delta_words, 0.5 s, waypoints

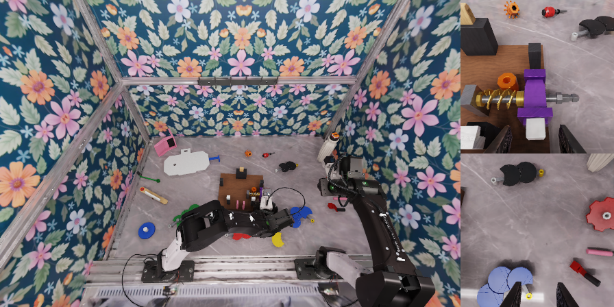R 388 685 391, 0 85 53, 100 -3 5, 32. L 154 816 384, 5 51 86, 100 2 -7, 45. Camera 883, 0 77 64, 100 0 0

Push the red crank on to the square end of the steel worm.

R right 70 down 75 near 11 tipnear 21 ccw 31 tipright 10 L left 4 up 35 near 31 tipright 1 open 1
